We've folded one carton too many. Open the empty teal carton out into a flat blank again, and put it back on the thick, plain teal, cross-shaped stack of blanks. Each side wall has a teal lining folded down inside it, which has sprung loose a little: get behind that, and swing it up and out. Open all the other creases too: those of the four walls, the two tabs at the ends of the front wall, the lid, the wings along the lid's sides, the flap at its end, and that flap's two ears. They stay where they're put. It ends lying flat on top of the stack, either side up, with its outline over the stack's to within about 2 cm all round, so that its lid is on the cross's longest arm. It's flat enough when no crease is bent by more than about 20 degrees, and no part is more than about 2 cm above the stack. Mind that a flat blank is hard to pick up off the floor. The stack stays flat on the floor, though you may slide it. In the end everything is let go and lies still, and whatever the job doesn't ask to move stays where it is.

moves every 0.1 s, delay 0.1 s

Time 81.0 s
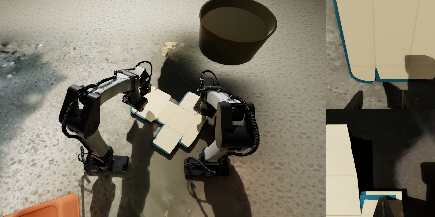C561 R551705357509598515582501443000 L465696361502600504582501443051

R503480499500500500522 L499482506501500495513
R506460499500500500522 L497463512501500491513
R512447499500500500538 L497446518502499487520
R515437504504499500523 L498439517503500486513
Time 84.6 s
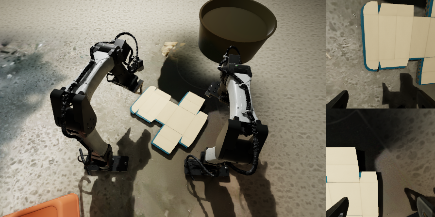C561 R563670355511598518582501443089 L463668371525597506582483445090

hold
hold
hold
hold
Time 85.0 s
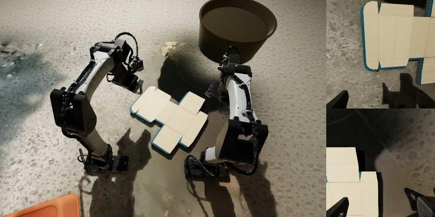C561 R563670355511598518582501443089 L463668371525597506582483445090

done
